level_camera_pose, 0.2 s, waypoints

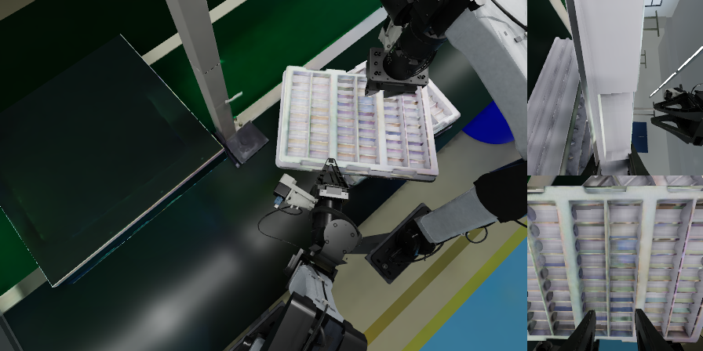R 233 512 318, -2 100 5, 100 3 -8, 38. L 144 591 184, 13 9 99, 2 -100 9, 21. Camera 733, 0 96 26, 100 0 0
R558628329498600505600503492038 L536648296513509599502400509021

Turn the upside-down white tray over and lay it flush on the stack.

R555638327498600491600501491038 L536648296513509599502400509000
